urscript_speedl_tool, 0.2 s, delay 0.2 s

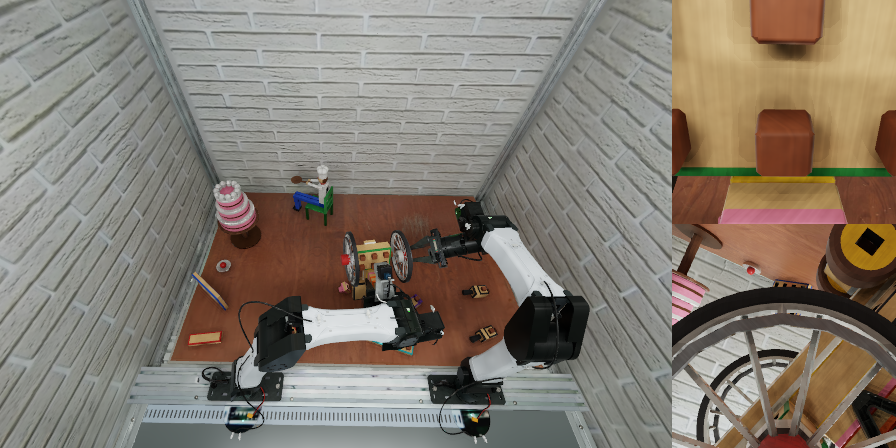R 217 657 409, -89 46 5, 15 39 -91, 28. L 113 690 341, -18 37 91, 98 4 18, 31. Camera 889, 1 79 62, 100 -1 0

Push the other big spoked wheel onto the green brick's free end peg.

speedl(in_tool([-0.002, 0.002, -0.003, 0.01, -0.01, -0.01]), a=5) # right
rq_move(255) # right
speedl(in_tool([0.000, 0.000, 0.000, 0.00, 0.00, 0.00]), a=5) # left
rq_move(255) # left
